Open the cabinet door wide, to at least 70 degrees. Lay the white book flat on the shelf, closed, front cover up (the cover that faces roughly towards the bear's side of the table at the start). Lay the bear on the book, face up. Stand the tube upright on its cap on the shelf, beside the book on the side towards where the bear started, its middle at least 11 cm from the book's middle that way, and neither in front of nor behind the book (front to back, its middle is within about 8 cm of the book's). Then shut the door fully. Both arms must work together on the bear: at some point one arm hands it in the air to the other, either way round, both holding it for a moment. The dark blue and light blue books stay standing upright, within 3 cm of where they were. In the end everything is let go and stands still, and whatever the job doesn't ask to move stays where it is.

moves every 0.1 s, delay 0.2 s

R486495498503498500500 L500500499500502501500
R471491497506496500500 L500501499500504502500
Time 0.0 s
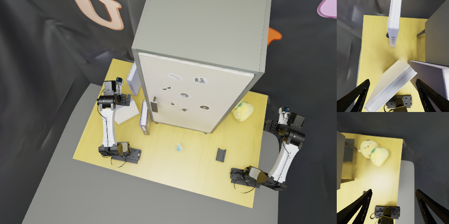C573 R648809325507588547598502482095 L432812369510589544598499480094

R473491496506496500500 L500501498500504502500
R470487494509497501494 L501501498500505502500
R469486494510497501494 L501502497500506503500
R462487495510496502500 L501501496500507503500
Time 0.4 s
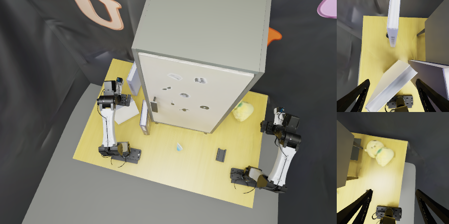C573 R641807324504586551599502488094 L432813369510589544598500478094

R459485494512495502495 L501501496500507503494
R461484494512496503495 L501501495500508503494
R463484494513496503500 L501501495500508503500
R464483495513496504500 L501501494499508503500
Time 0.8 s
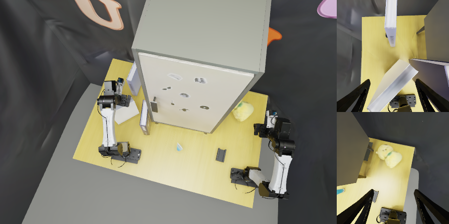C573 R627804322497580559600505498087 L432813369510590543596503473091

R464483495514496504500 L502500494499508503500
R465482496514497505500 L502500493499508503500
R465481496514497506492 L502501492499508503494
R466480496515497507492 L502501492499508503494
